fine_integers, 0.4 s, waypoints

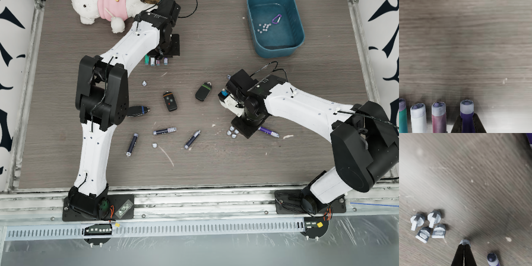R 226 -135 26, 0 0 -100, 69 -72 0, 2. L 502 114 14, 32 1 -95, -1 -100 -1, 11. Camera -44 26 861, 29 -2 -96, -3 -100 1
22618,-13527,2590,29129,11746,51,223,50222,11407,1422,-30927,153,-5006,1147

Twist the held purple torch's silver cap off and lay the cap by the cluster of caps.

22606,-13300,1813,28988,11953,-77,0,49967,11443,1025,-30954,129,-4864,0
